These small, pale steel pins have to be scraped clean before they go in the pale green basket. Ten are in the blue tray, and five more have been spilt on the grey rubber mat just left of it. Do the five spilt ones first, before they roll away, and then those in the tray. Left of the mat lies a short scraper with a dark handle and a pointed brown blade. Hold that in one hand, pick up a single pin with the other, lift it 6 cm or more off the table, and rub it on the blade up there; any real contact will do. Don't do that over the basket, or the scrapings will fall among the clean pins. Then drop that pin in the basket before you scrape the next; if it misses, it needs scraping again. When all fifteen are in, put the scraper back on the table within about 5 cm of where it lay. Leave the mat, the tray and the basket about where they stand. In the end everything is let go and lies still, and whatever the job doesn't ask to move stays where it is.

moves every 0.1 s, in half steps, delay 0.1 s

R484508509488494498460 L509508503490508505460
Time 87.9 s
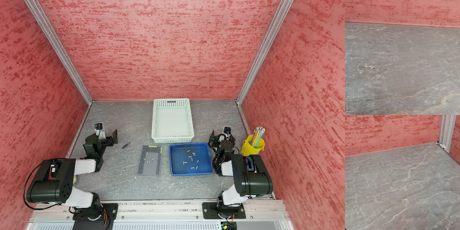C550 R571696380522520596597503477094 L402697384498529596600498503095

R467516520478488496460 L518518509480514508460
R450518526466480494460 L528522510470524512463
R438514529462476493464 L534522510467530515482
R434520516456474492474 L540528500460536515490
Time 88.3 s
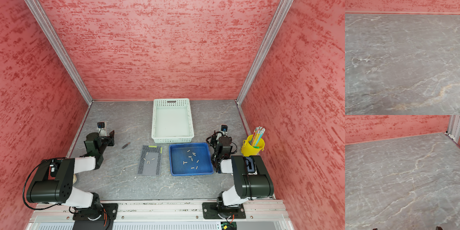C550 R567698382517529594598500483037 L404700386502538592600502497043

R433530503450472492491 L544532491458538515500
R434534489446472491500 L548532479457540512500
R434532478445470488500 L548532473456542509500
R436526466447470489500 L552532464457544508500
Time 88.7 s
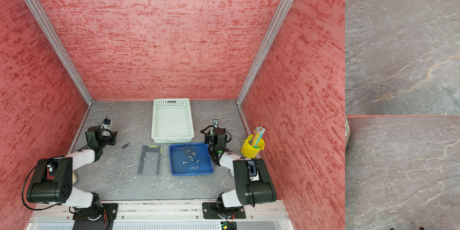C550 R557700385505548587600495497020 L408704386513556582598506481038

R437520458447470489500 L552532457456546503500
R441516446447470487500 L553534449455548501500
R444510439449470488500 L555536443454548498500
R448504426449470488500 L554532434455548496500
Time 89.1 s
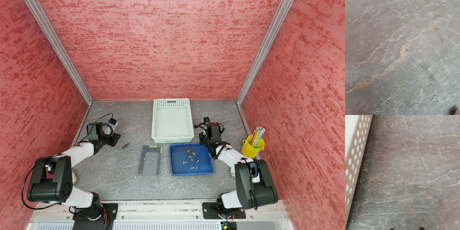C550 R546702381496568573599491514020 L414706383526570566592503461038

R454500417449470488500 L554526428456548492500
R459494408449468488500 L552518427459544489500
R462490401449468488500 L549510431462540488500
R470486391451470488500 L536516449479538494500
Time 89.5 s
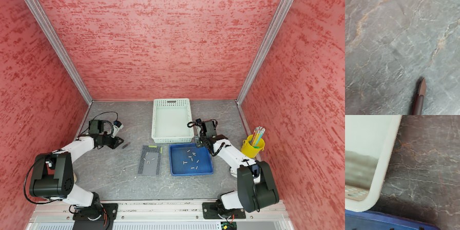C550 R538702371490583554595491531020 L420709376538581546583493444038

R475482387451470488500 L522522468493538502500
R487484408463478491500 L513520481501530503500
R492480410463478491500 L508520490505526504500
R493476404463478491500 L507518494508524503500
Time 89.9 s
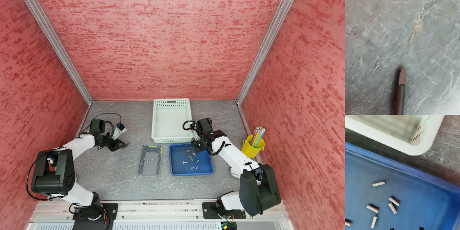C550 R534700359489593535590494544020 L422712372542583536574492433038

R494472413467480492500 L507518494506520502500
R497470414470480493500 L507518494504518501500
R502472420472484494500 L507514494504516499500
R502472424475484493500 L507514494504514499500
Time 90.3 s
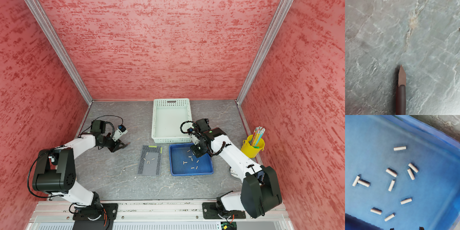C550 R533698348490598520585498553020 L422713373543583536568497427038

R497486450482488496500 L507514494503512499500
R495498473490490498500 L507512494501510498500
R494504487494494500500 L504510495501508498500
R492510493496494501500 L505508493499506496500
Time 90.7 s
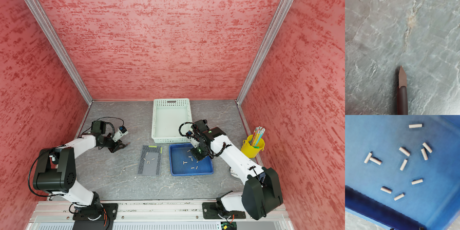C550 R532696343492599513582500557020 L422714373543583536565500424038

R491514497496494501500 L505508493499506496500
R490518498496494501500 L505508491498504495500
R491520497496494501500 L505508491498504495500
R491520497496494501500 L505508491496502494500
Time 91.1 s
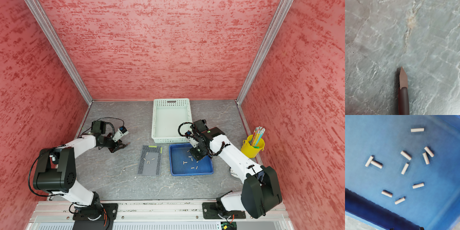C550 R531697344491599513582500557020 L422714373543583537564501423038

R493516495 L505508491496502494500
R493514495 L506508489496502494500
R496510492 L505508491496502494500
R497508490 L505508491496502494500
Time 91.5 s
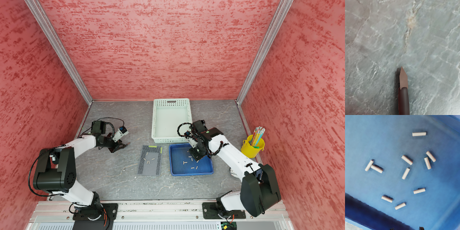C550 R530699345491599514581500558020 L422714373543583537564501423038

R498508489 L505508491496502494500
R498508489 L505506491496502494500
R498508489494496498500 L505506491496502494500
R498508489494496498500 L503506491498502495500
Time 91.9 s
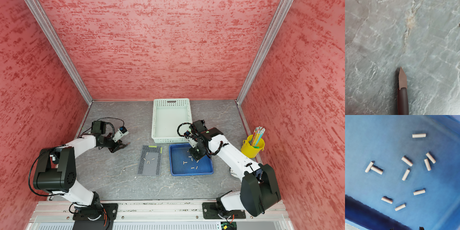C550 R530699345490599514581500558020 L423714373543583536564501423038

R500508489494496498500 L503506491
R502508490 L503506492
R502508490 L504502495
R502508490 L503502497
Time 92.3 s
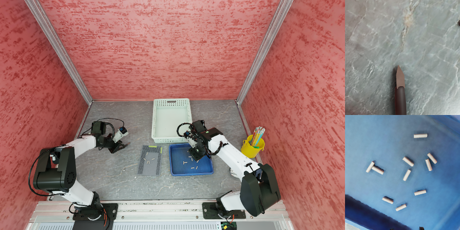C550 R530699345490599514581500559020 L423715373544583536564500423038

R502508488 L504502495
R502506490 L504502495
R502504490 L504502495
R501504492 L504502495
R501502492 L502502494
R501502492 L502502494
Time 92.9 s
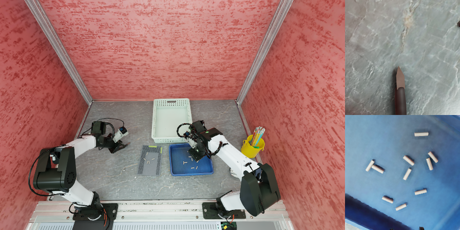C550 R530700344491599513581500559020 L423715373544582536563500423038

R501502492 L501502496
R501502492 L501502496
R501502492 L501502496
R501502492 L501502496
R501502492 L501502496
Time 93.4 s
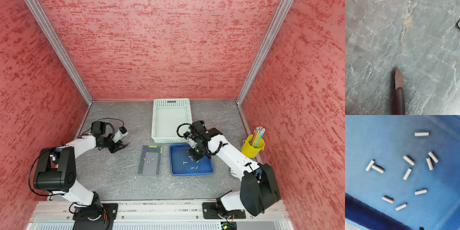C550 R530700344491599513581500559020 L423715373545582536563499422038

R500502494 L501502496
R499502496 L501502496
L501502496
hold
